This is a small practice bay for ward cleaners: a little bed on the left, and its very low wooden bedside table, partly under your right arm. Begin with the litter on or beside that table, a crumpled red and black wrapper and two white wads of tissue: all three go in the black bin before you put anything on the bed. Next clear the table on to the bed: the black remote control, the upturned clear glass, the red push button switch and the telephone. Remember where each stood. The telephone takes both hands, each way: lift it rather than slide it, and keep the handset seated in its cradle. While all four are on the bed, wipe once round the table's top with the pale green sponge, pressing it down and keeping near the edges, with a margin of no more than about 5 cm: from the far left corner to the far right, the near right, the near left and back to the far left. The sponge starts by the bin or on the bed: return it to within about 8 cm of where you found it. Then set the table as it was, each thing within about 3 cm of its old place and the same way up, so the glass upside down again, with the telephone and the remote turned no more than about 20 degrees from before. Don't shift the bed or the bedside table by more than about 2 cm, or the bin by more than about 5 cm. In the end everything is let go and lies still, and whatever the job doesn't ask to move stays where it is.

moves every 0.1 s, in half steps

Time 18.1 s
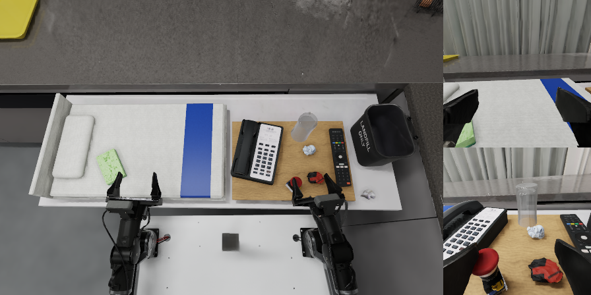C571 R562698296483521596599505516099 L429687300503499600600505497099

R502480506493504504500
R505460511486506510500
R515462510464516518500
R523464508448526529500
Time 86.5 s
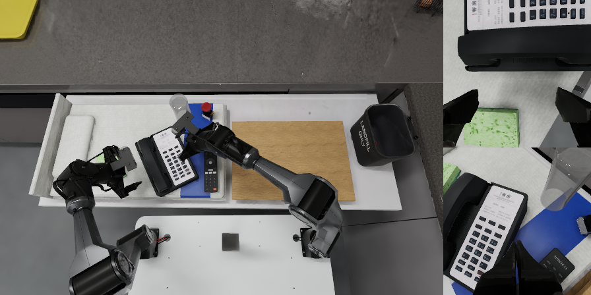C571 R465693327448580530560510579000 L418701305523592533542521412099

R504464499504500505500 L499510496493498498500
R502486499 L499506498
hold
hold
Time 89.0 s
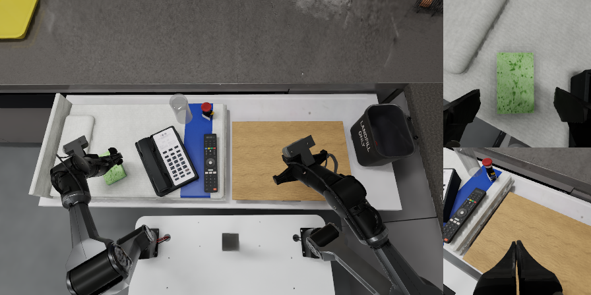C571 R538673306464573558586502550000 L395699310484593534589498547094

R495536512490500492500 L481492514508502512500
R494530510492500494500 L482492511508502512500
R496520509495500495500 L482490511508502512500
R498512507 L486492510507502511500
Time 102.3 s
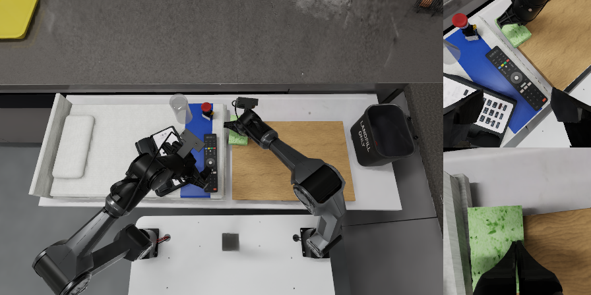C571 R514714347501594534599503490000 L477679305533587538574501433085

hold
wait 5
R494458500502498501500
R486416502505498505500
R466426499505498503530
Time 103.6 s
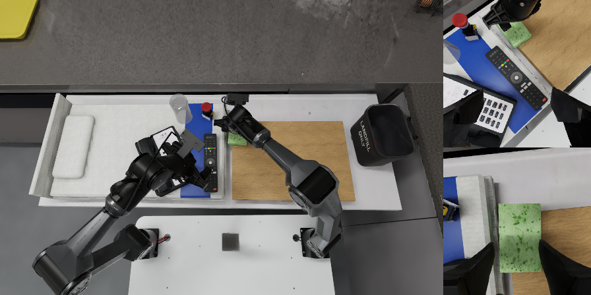C571 R506706346500594533600503492064 L477679305533587538574501433085

R504492505502502501530
R504492507502502501515
R504490507502502501505
R504492505
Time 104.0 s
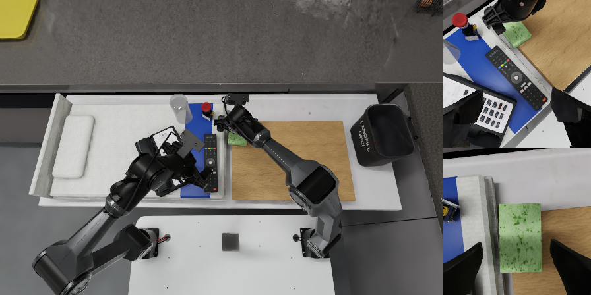C571 R506706346500594533600503492087 L477679305533587538574501433085

R504494505
R504494505
R504494505
R503496503
hold
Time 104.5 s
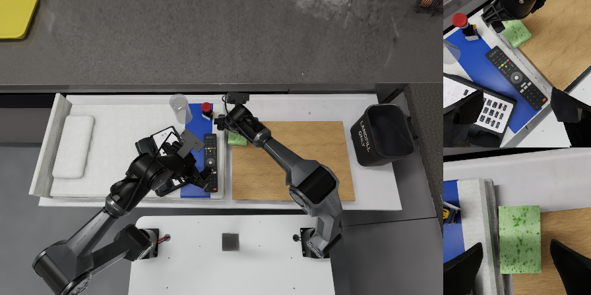C571 R506705346499594534600504491087 L477679305533587538574501433085

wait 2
R504520499
R506544498499500498500
R506556500497500497500
R505556503
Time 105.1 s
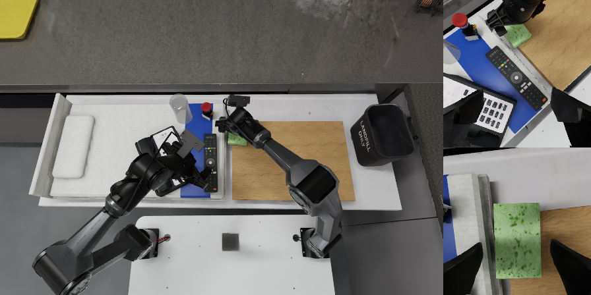C571 R507710346500594533600503491087 L477679305533587538574501433085

R503548503
R501542504
R501530502
R500520500
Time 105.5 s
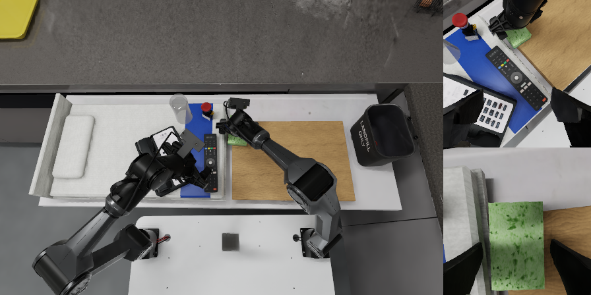C571 R507714346500594533600503491087 L477679305533587538574501433085

R500514500
R500514500
R500514500
R500512500
R502510499
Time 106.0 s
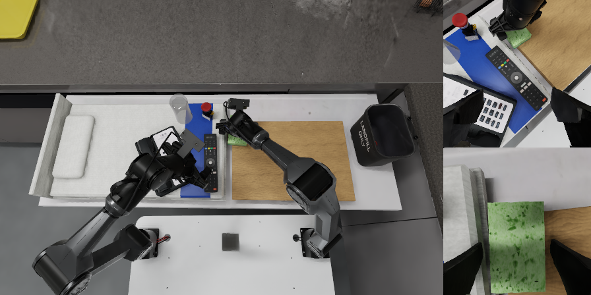C571 R507715347501594533600503491087 L477679305533587538574501433085

R502508499
R500504500
hold
hold
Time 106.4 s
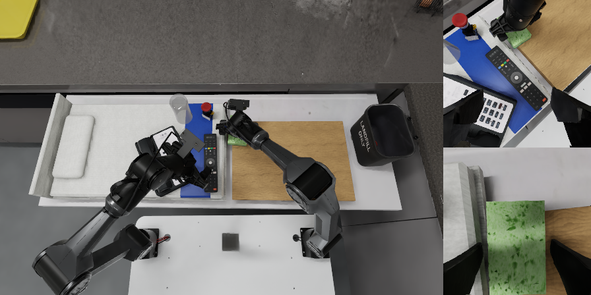C571 R507716346501595533600502491087 L477679305533587538574501433085

hold
hold
R500498500500500500460
R500498500500500500460
R500500500500500500460
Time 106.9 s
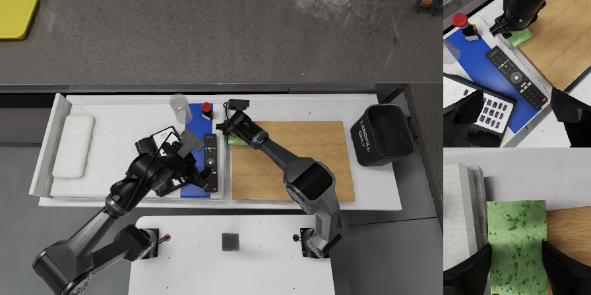C571 R507716346501595533600502491061 L477679305533587538574501433085

R500500500500500500460
R500500500500500500460
R500498500500500500460
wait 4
R514490505502500501490
R529482509
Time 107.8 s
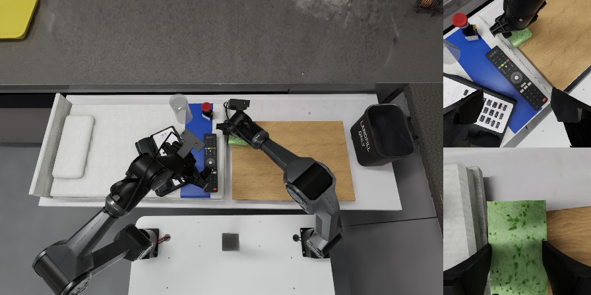C571 R508716347501595533600502491061 L477679305533587538574501433085

R532518495495502495490
R530558481485500490490
R522576467478500487490
R524586458475500484490
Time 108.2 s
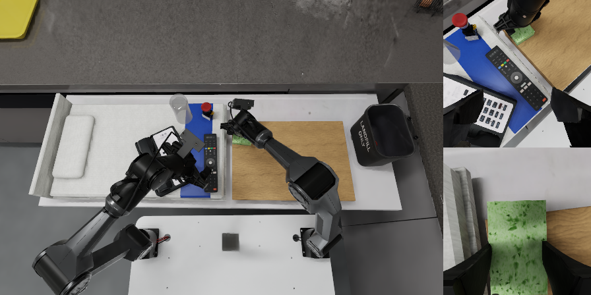C571 R511717347502595532599501489061 L477679305533587538574501433085

R524582460475500486490
R522578461475500486490
R573572457474506482490
R624568453473510478490
R659568452471518479490
R687568449469526477490
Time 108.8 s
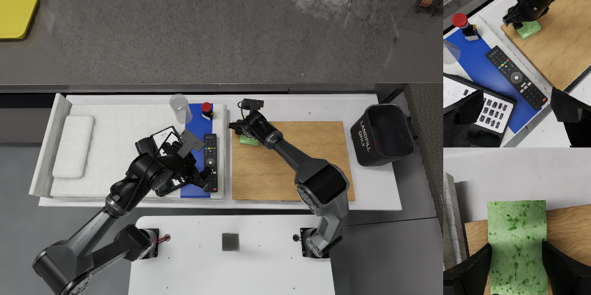C571 R522717347502595532599503486061 L477679305533587538574501433085

R689568448469536479490
R684566445472544481490
R680564444472554483490
R677562443473562485490
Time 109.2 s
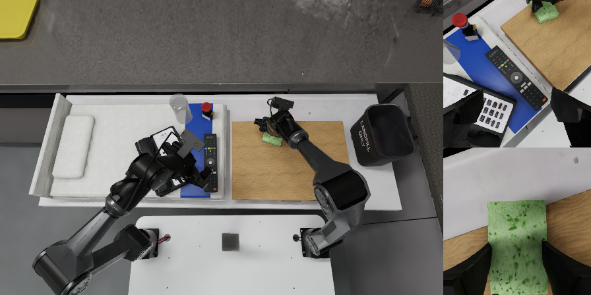C571 R542717347508595531595502469061 L477679305533587538574501433085

R677562443471562485490
R673560442472558487490
R670560441470550490490
R667560437471542491490
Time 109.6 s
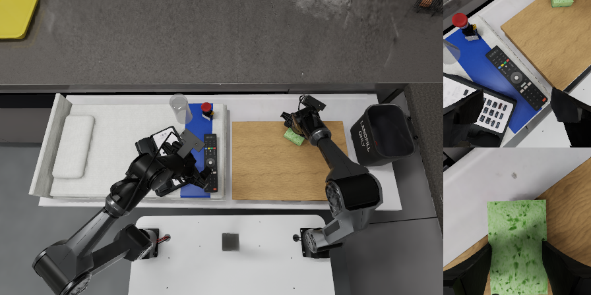C571 R568717347518595528580503440061 L477679305533587538574501433085

R663558445472538495490
R657558451472534497490
R641560453473530499490
R623564456473528501490
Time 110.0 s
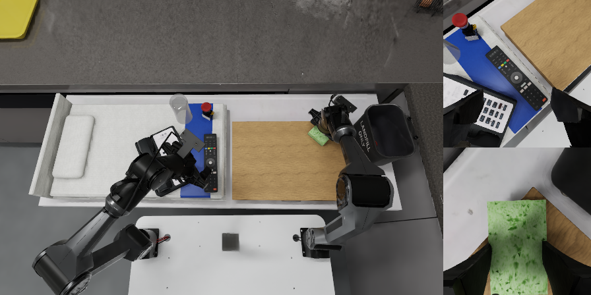C571 R588717346522595524569502427061 L477679305533587538574501433085

R578564458473520501490
R541564460474514503490
R509570404464508506490
R494576348455506508490
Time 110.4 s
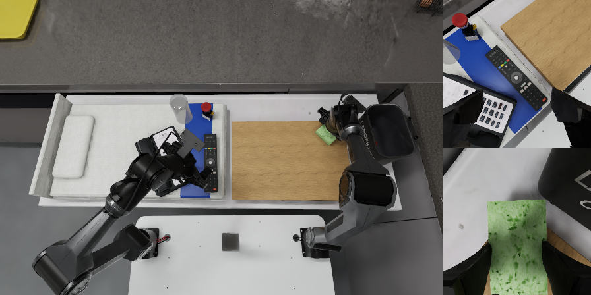C571 R596717345523594523564503423061 L477679305533587538574501433085

R492576311455498508490
R490576291453490509490
R485576288454482513490
R482574289454476515490
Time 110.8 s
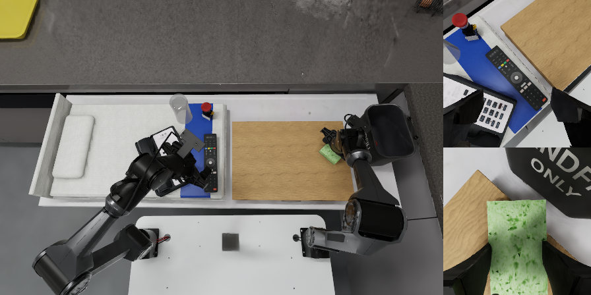C571 R596717326522594524570502429061 L477679305533587538574501433085

R473574290455472518490
R466574294456470520490
R457572298457470526490
R450570304458468530490
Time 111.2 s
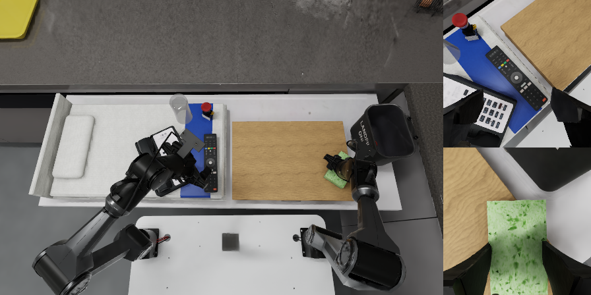C571 R596717305518595527581502441061 L477679305533587538574501433085

R445566324463466531490
R440564342466464534490
R443556389472464533490
R445554430476462532490
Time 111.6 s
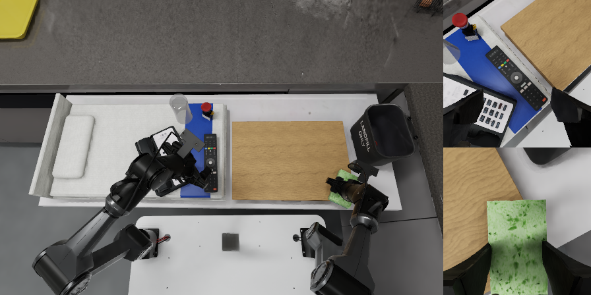C571 R596717290513595529590501456061 L477679305533587538574501433085

R446554448474472532490
R446554453473484530490
R446554455473492530490
R446554455473494530490
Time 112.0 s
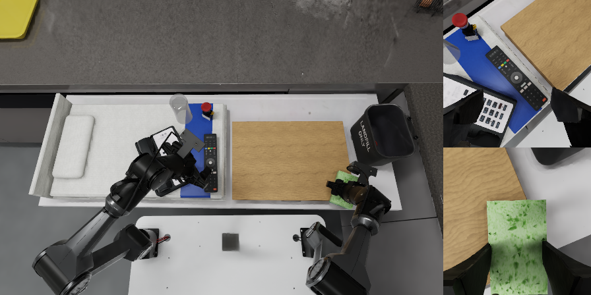C571 R596717289511595530593501463061 L477679305533587538574501433085

R446554455473494530490
R446554455473494530490
R446554455473496530490
R446554455473496530490
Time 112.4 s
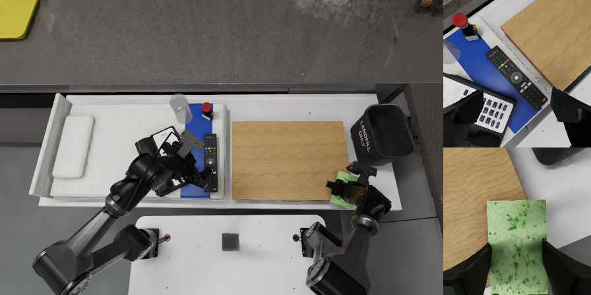C571 R596717289511595530593501463061 L477679305533587538574501433085

R413554455473486530490
R378552457471478531490
R355550455471472524490
R352548453469476517490
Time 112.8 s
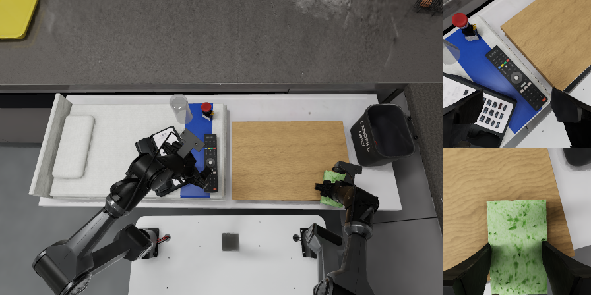C571 R587717290507595531597501475061 L477679305533587538574501433085

R356544461473478507490
R365538471475480501490
R363534477481480497490
R363532486484478494490
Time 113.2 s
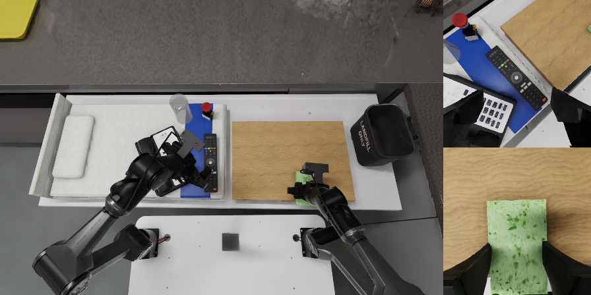C571 R561717291500595532600502494061 L477679305533587538574501433085

R363532486486478494490
R362532488488476493490
R359532487490474494490
R356532490493472496490
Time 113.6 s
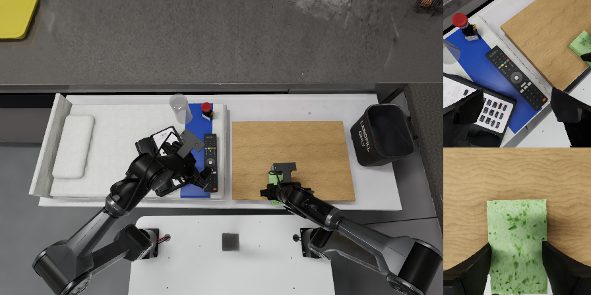C571 R542717291497595531600501506061 L477679305533587538574501433085

R354534490493472496490
R354534490493474496490
R368534488493480496490
R382534487493484496490
